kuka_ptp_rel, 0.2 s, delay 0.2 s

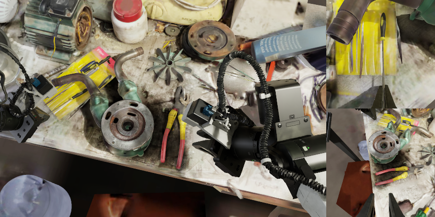R joints 26 84 63 -39 -36 -44, 272 -70 181, 11 70 -70, 98 -18 -2, 21. L joints 13 87 33 -15 25 43, 292 305 24, 42 -34 -84, -58 -82 4, 2. Camera 72 -44 806, 37 9 -93, 23 -97 0

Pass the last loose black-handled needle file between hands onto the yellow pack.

R: GRIP(21.7)
L: PTP_REL {A1 -0.82, A2 1.06, A3 0.66, A4 0.82, A5 -0.29, A6 -0.93}
L: GRIP(0.0)
